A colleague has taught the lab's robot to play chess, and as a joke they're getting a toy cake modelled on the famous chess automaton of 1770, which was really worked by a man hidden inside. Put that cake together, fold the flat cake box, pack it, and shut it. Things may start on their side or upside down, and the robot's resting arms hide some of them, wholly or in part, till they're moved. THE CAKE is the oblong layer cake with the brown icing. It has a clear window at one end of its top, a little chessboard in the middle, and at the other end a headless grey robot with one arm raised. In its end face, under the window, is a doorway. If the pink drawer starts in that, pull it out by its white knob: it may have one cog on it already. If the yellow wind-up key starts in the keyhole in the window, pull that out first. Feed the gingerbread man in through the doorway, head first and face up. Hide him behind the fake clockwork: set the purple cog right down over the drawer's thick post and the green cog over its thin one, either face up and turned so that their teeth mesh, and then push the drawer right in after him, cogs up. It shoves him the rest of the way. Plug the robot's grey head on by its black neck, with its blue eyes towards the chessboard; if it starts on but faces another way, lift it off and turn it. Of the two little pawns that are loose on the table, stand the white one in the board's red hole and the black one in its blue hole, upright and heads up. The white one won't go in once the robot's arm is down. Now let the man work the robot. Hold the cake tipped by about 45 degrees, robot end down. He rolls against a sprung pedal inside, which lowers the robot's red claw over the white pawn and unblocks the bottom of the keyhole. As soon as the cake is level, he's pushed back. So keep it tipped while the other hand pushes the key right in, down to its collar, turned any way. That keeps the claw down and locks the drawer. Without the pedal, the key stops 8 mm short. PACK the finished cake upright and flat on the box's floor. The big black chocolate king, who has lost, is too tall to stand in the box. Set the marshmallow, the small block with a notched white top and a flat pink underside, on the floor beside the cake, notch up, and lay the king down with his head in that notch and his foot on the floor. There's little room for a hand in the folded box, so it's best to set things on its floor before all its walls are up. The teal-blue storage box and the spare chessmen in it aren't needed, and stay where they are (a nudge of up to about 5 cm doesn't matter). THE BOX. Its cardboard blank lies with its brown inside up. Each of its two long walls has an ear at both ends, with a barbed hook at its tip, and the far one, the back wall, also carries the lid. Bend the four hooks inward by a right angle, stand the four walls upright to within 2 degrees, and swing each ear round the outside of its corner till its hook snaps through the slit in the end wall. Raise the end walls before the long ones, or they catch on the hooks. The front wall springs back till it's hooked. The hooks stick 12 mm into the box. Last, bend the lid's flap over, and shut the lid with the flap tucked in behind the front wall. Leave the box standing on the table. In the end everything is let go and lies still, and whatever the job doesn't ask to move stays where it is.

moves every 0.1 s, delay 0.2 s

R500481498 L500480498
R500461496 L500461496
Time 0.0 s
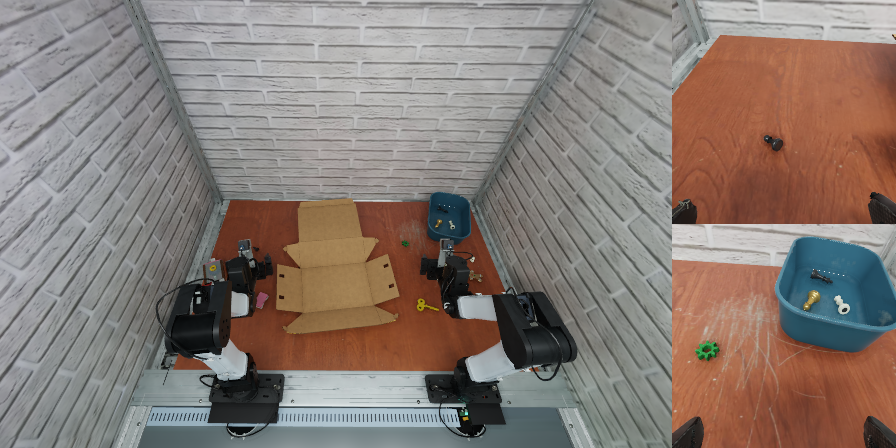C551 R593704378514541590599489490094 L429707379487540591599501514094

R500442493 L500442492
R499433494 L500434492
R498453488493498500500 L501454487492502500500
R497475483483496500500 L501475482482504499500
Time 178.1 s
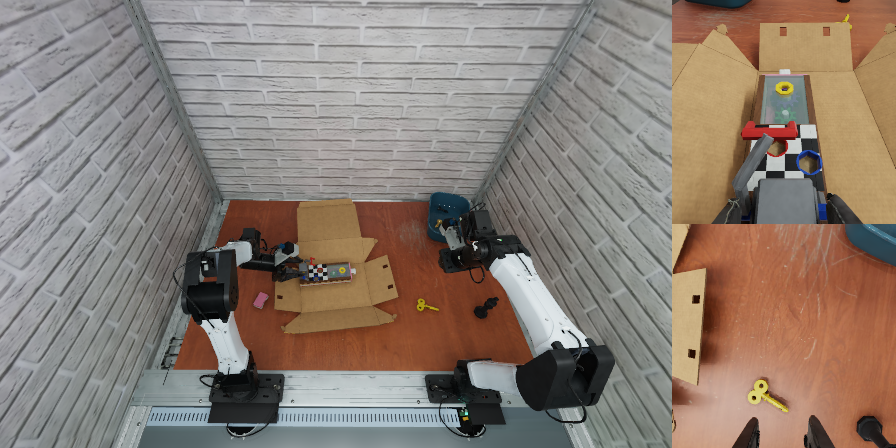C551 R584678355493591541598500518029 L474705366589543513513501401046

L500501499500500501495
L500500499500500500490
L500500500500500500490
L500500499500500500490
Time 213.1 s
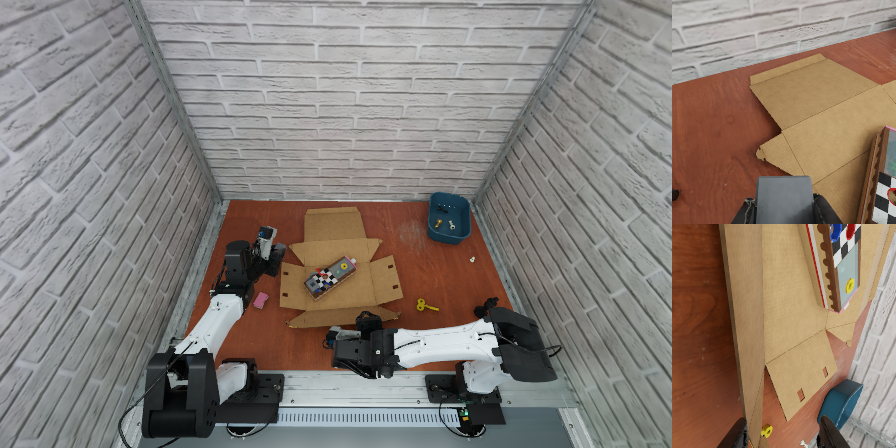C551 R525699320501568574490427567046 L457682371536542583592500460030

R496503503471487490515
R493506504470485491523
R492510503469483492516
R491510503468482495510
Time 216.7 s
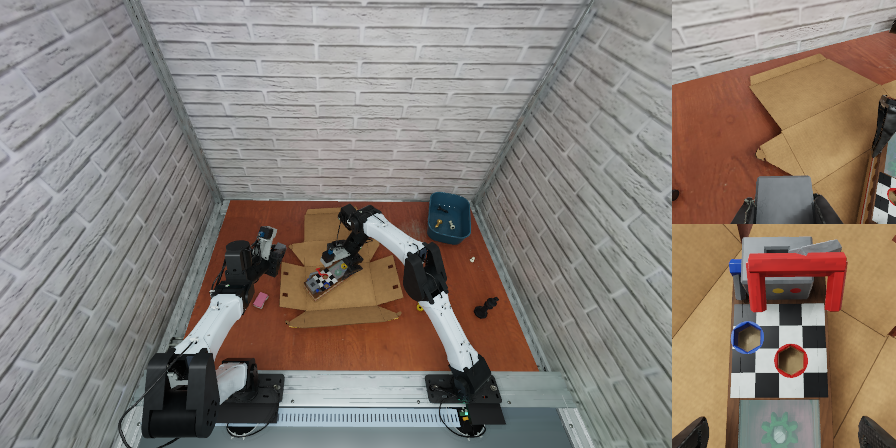C551 R502711367452582469441495580088 L457682371536542583592500460030

R492496491495497507500
R493495491495497506500
R492496490495497506500
R492496490495497506500
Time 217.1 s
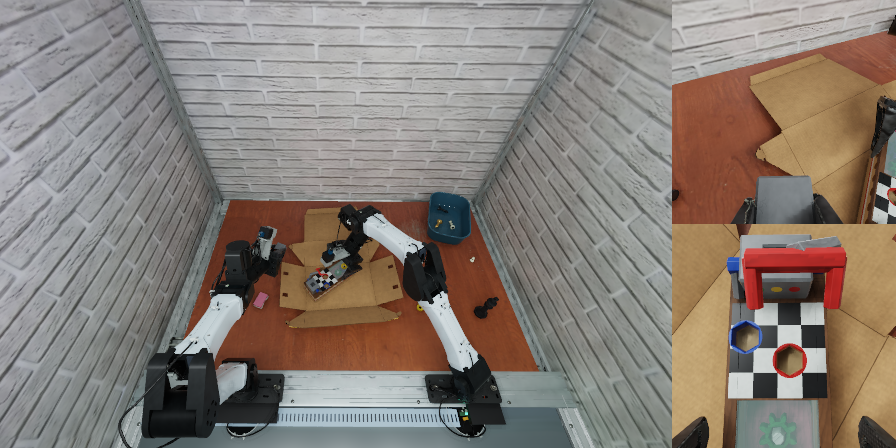C551 R502712367451582469440495580088 L457682371536542583592500460030

R493496490495498506500
R492496490495497506500
R493496490495497506500
R493496490495497506500
R493496490495498506500
R493496490495498506500
R493496490495498506500
R492495490495498506500
R492494491495498506500
R493495491496498505500
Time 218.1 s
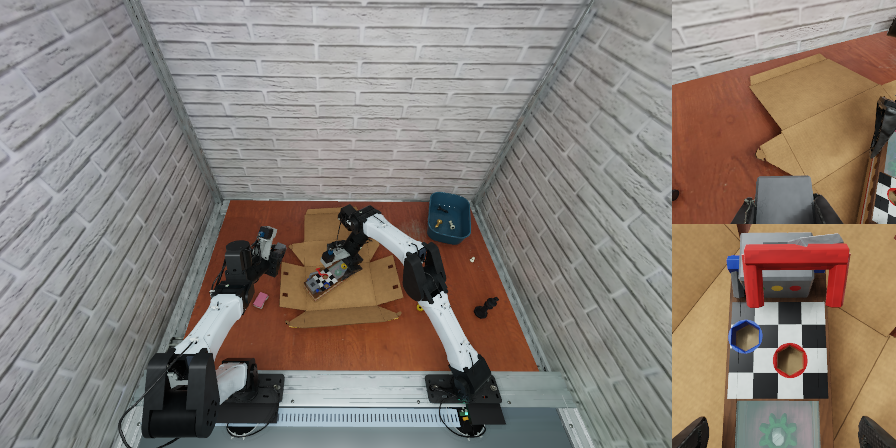C551 R502712367451581469440495580088 L457682371536542583592500460030

R494495492496498505500
R494496492496498504500
R494496492496498504500
R494496492496498504500
R492501492497498505500
R488513489497498506500
R486527487498498506500
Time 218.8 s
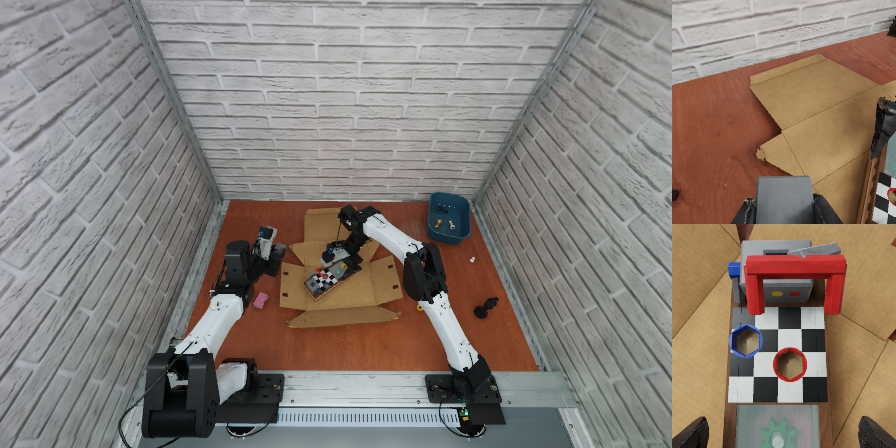C551 R501711367450580468440495580088 L457682371536542583592500460030

R485526489499498505500
R484509494502498506500
R483496498502499507500
R488495496500499505500
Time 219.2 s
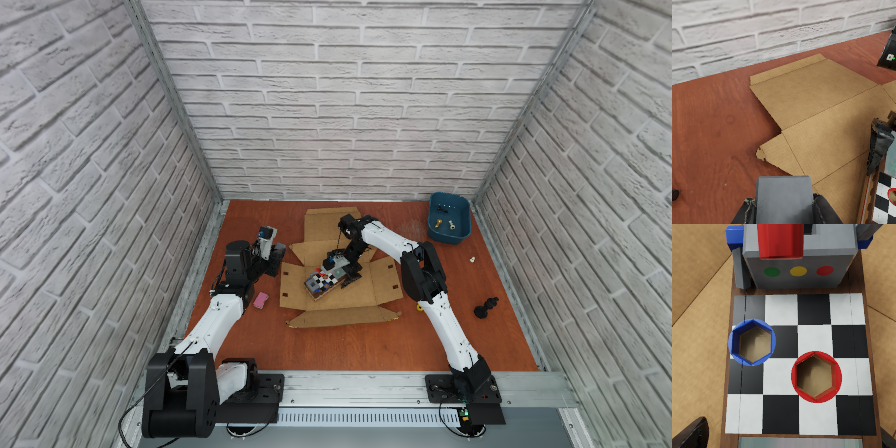C551 R501721364450579465440497580088 L457682371536542583592500460030

R491494495499499504500
R492494494499499503500
R492494494499499503500
R493494493498499503500
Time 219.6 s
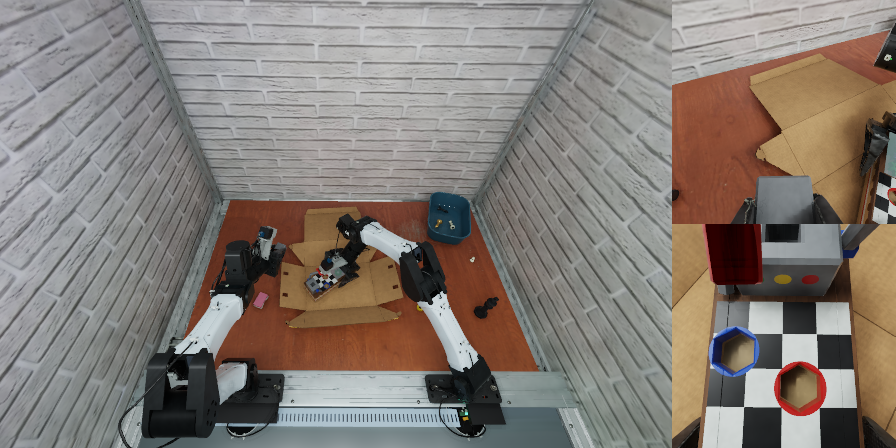C551 R499721365448579467440494579088 L457682371536542583592500460030

R493494493498499503500
R493494493498499503500
R493494493498499503500
R493494493498499503500
R494495494
R495496495
R497497497
R499497499
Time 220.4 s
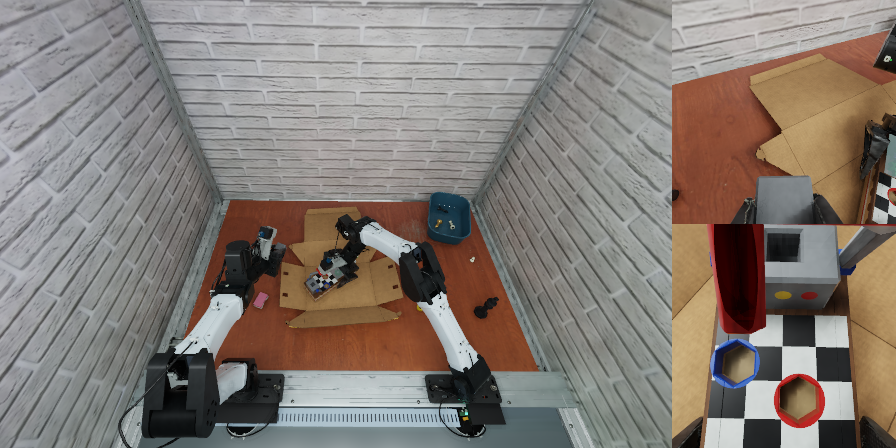C551 R498720364447577466439493579088 L457682371536542583592500460030

R500498499
R500498499
R500498500
R500497500
R499497500
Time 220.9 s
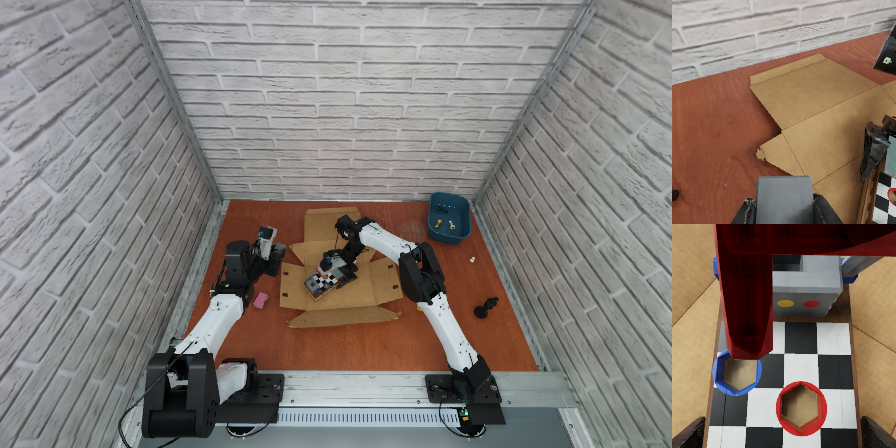C551 R498720363446577465439494579088 L457682371536542583592500460030

R499497500
R499497500
R499497500
R499497500
R499497500
R500497500
R500497500501500500491
R500497500501500500491
R500497500501500500482
R500497500501500500482
R500497501501500500483
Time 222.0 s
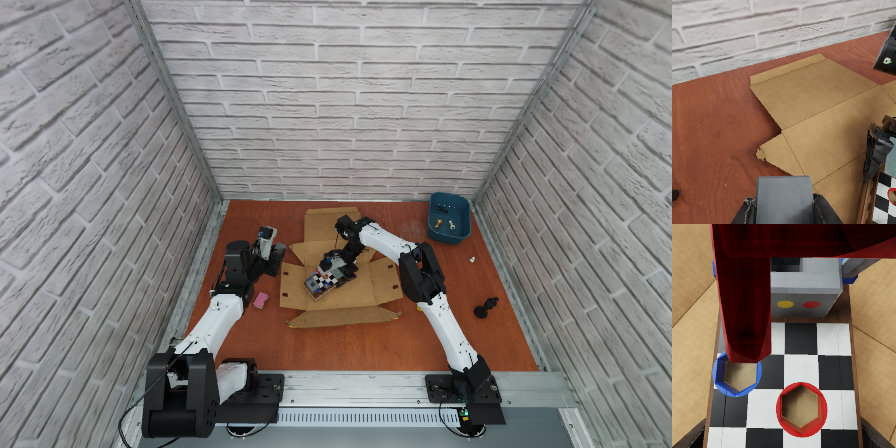C551 R498720363446577465439494579073 L457682371536542583592500460030

R500497500501500500489
R500497500501500500491
R500497500501500500491
R500497500
